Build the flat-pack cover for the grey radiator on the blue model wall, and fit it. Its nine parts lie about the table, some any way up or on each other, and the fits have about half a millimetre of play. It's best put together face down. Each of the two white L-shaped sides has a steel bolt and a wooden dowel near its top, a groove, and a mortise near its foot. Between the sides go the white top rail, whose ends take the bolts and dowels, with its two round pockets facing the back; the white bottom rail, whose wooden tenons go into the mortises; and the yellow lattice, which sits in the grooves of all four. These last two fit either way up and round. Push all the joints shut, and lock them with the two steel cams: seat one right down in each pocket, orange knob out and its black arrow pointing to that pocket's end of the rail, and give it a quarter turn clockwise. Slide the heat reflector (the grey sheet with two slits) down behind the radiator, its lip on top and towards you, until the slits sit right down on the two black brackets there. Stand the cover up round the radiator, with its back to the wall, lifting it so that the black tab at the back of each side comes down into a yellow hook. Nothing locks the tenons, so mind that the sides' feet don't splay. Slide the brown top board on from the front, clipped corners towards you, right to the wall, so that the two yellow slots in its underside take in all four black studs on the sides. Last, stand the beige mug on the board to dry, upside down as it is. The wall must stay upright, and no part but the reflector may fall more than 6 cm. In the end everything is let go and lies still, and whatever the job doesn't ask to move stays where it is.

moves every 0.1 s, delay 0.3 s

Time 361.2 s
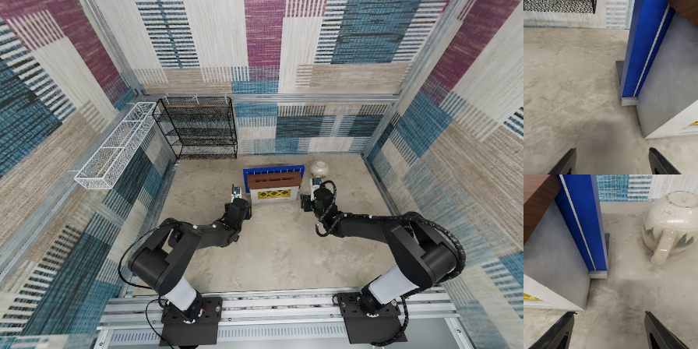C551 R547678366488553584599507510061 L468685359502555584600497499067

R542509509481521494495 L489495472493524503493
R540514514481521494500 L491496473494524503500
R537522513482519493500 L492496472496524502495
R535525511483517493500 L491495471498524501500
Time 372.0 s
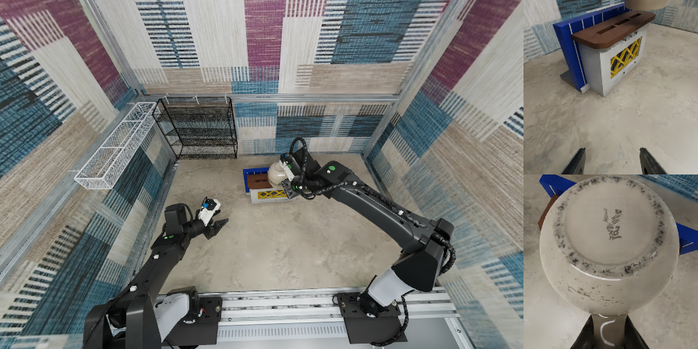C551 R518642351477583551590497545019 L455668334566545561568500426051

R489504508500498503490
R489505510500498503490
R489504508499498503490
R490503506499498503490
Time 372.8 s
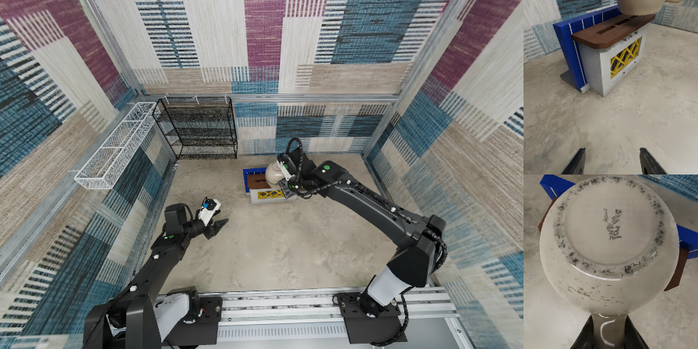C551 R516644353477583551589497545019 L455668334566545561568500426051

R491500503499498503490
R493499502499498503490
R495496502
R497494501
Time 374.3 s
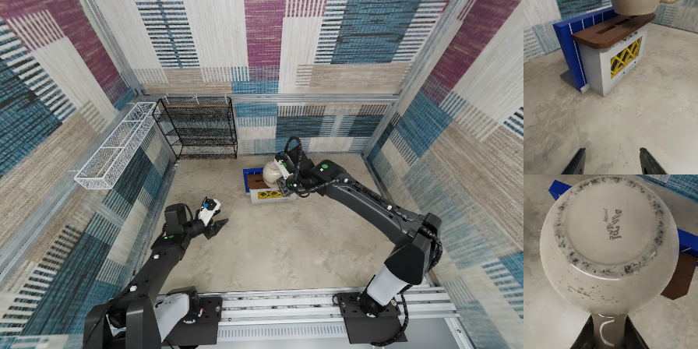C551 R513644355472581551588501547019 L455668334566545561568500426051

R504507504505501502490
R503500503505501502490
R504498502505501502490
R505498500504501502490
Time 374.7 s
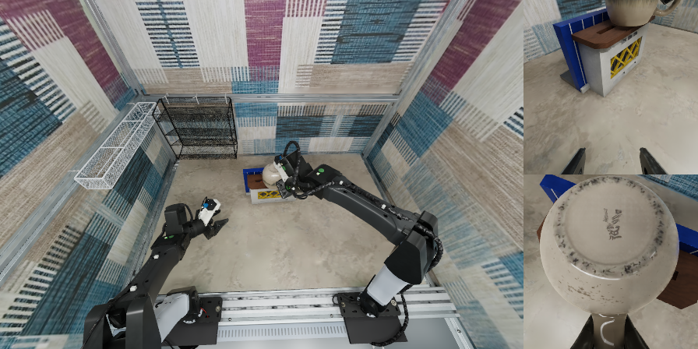C551 R513649356472581552588500547019 L455668334566545561568500426051

R506501499503501501490
R506501499
R506503498
R506505497
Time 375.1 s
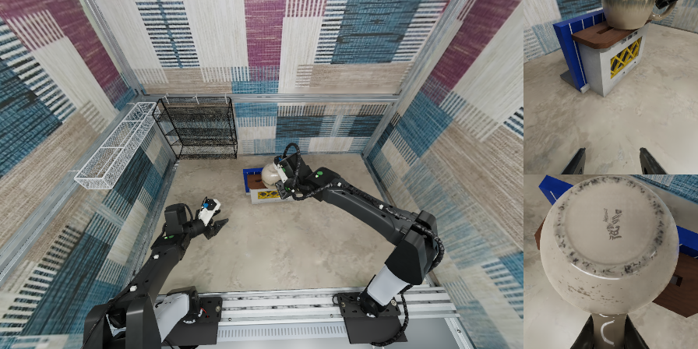C551 R512651357471579554588501547019 L455668334566545561568500426051

R507505497
R507504497
R507504496
R507504496
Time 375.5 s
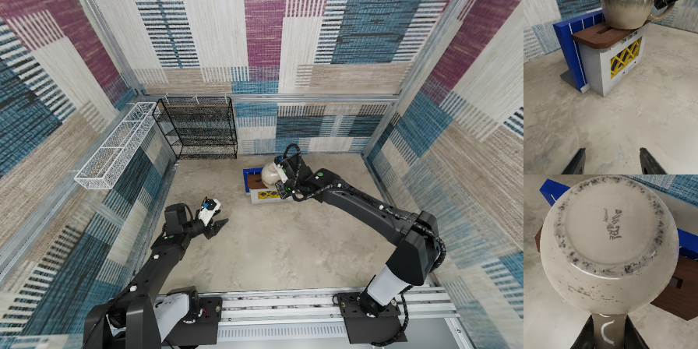C551 R512651358470578555588501547019 L455668334566545561568500426051

R507504496
R507504496
R507504496
R506504497
R506504497
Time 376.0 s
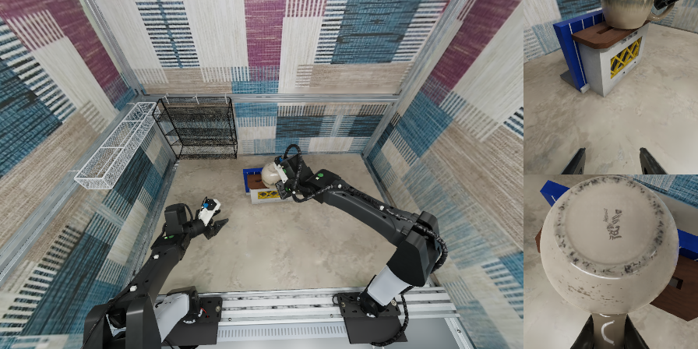C551 R512651358469577555588501547019 L455668334566545561568500426051

R505504498
R504504498
R503504499
R503504499
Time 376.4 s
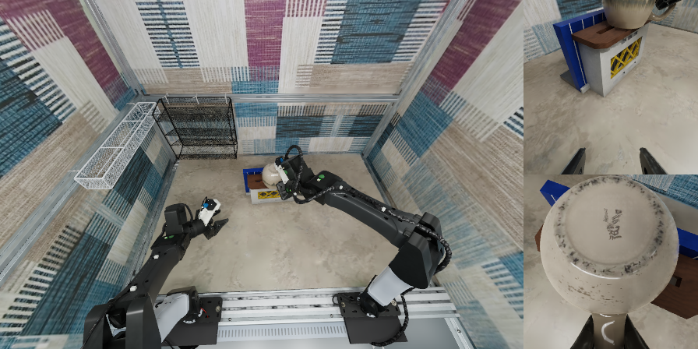C551 R512651357470577556588501547019 L455668334566545561568500426051

R503503499
R503503499
R503503499
R502503499
R502503499
R502503499
R502503499
R502503499
R502503499
R502503499
R502503499
R502503499
R502503499
R502503499
R502503499
R502503499
R501503499
R501502499
R500501500
R500501500500500500529
R499501500500500500529
R498501500500499501524
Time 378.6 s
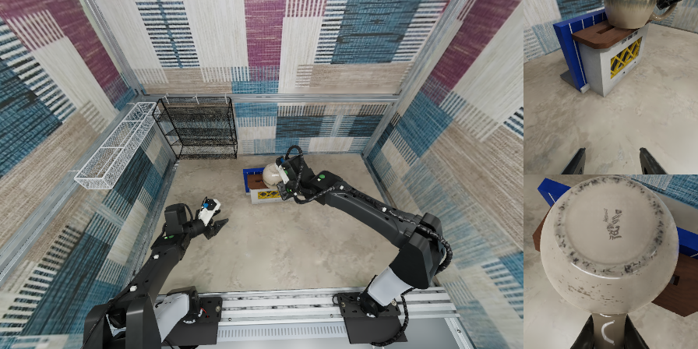C551 R513651357470577556589500546019 L455668334566545561568500426051

R491499499501497503500
R487498499501496504500
R487497499501497505500
R489493496501497505500
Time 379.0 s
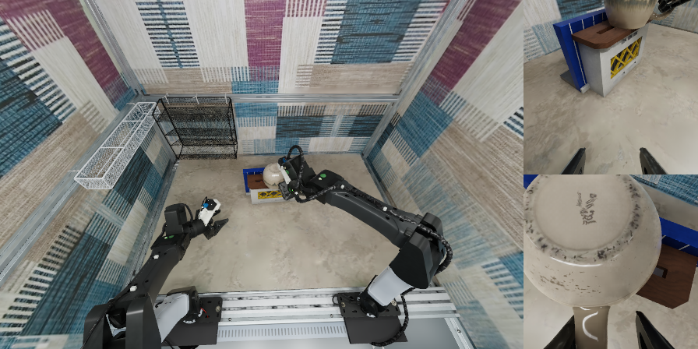C551 R516652357475579556590497544047 L455668334566545561568500426051

R492489493501497504500
R497482487501498503500
R501475482501498503500
R507474474
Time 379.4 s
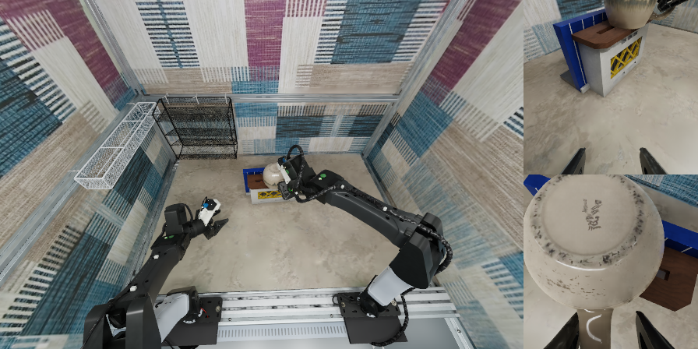C551 R515652357474578556590498545047 L455668334566545561568500426051

R512478469
R509488475
R510499474497500499500
R510506476497501498500
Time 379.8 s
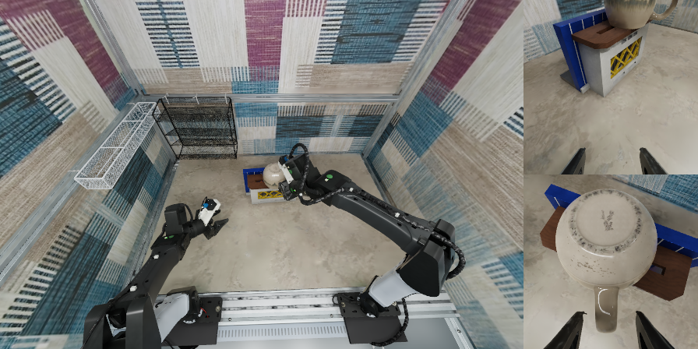C551 R516645353470576558589500546047 L455668334566545561568500426051

R511509475497501497500
R509504480498501498500
R508500485
R507502487
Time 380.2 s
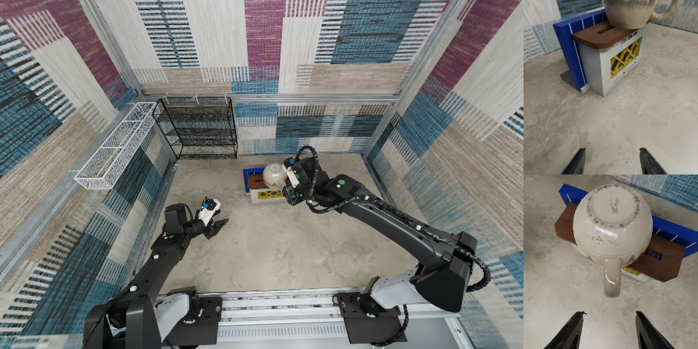C551 R519642345469576557588501547047 L455668334566545561568500426051

R507505487
R507505487
R507504488
R507503488
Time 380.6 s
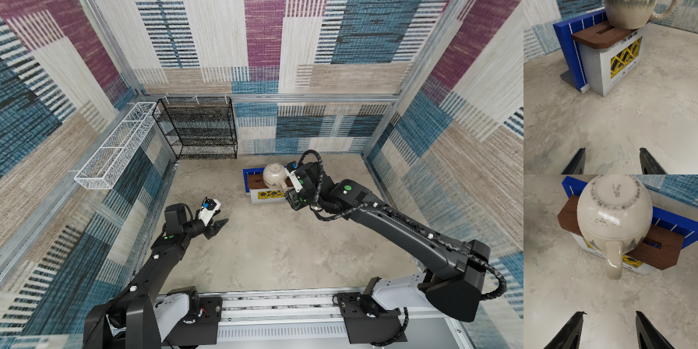C551 R520641342469576557588501547047 L455668334566545561568500426051

R506503489
R504503491
R503504494
R503505496
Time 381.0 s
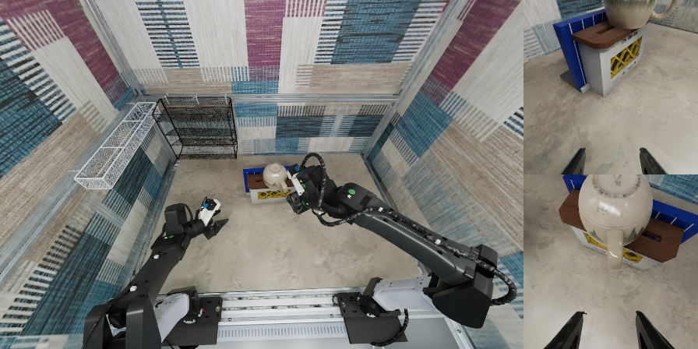C551 R521641339469576557588501547047 L455668334566545561568500426051

R503505496
R503505496
R503505497
R503504497
R502502498
hold
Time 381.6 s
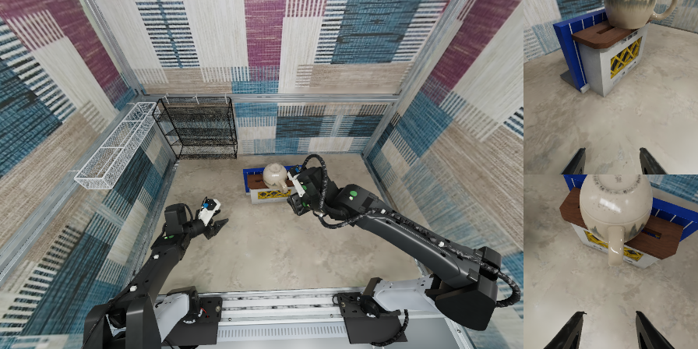C551 R522641337469576557588501547047 L455668334566545561568500426051

hold
hold
hold
hold
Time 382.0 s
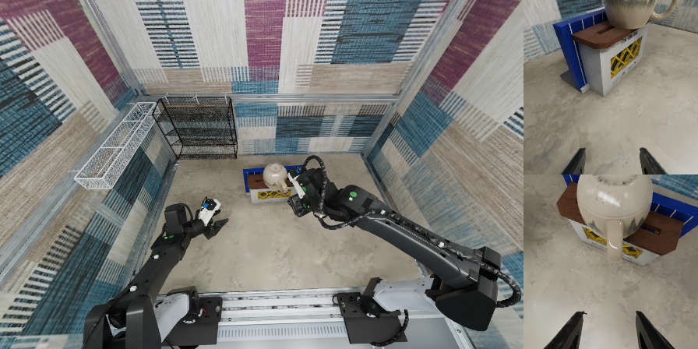C551 R522642337470577556589500546047 L455668334566545561568500426051

hold
hold
hold
hold
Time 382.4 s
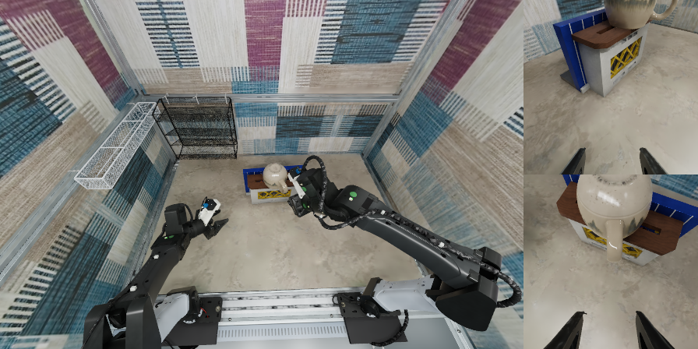C551 R522642337470577556589500546047 L455668334566545561568500426051

hold
hold
hold
hold
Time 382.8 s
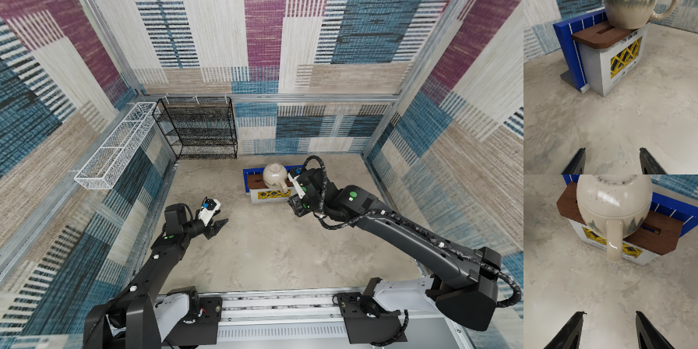C551 R522642337470577556589500546047 L455668334566545561568500426051

hold
hold
hold
hold
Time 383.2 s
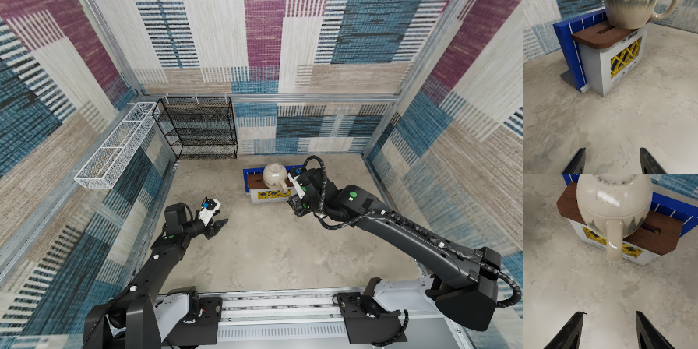C551 R522642337470577556589500546047 L455668334566545561568500426051

done
